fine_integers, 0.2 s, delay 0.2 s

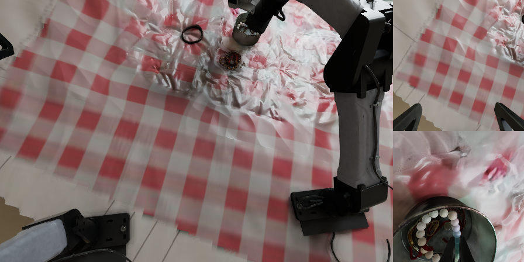R 584 -206 37, 41 3 -91, 78 -54 33, 7. L 277 351 309, 48 1 -88, 0 -100 -1, 92. Camera 48 73 547, 32 -9 -94, -11 -99 6
58414,-20562,3669,25549,14036,5633,688,27689,35131,30918,-30318,90,-7798,9196

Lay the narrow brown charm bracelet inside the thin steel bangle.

58417,-20652,4218,25525,14018,5720,2188,27677,35126,30928,-30319,92,-7800,9200
